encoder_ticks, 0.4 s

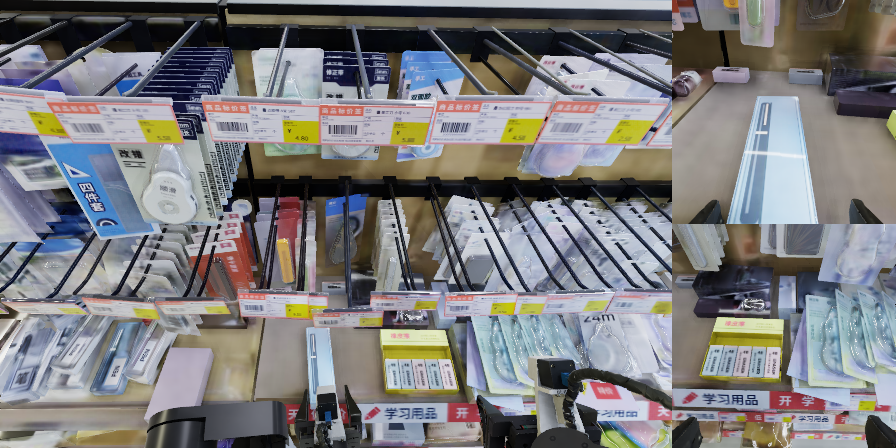R joints 52 8 51 -90 42 35, 108 -274 215, 84 -1 -54, 0 -100 2, 93. L joints -84 110 34 5 -80 -72, 193 -13 40, 99 5 -17, 5 -100 3, 72. Camera -63 -7 737, 71 -4 -70, -4 -100 2
2642,2137,2629,1020,2526,2441,93,1091,3301,2437,2106,1137,1225,72

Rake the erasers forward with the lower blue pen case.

2642,2137,2629,1020,2526,2441,93,1103,3359,2404,2296,1115,1338,72
